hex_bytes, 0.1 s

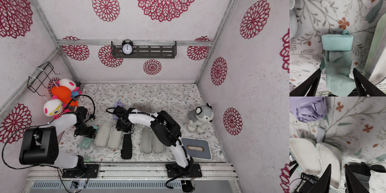R -162 821 386, -35 94 2, 93 35 -6, 32. L -388 831 351, 0 100 -2, 97 0 -23, 79. Camera 862, 0 76 65, 100 0 0

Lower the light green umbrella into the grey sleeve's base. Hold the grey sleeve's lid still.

7FF7FF80E800800800AC17FE80081C80080080029C
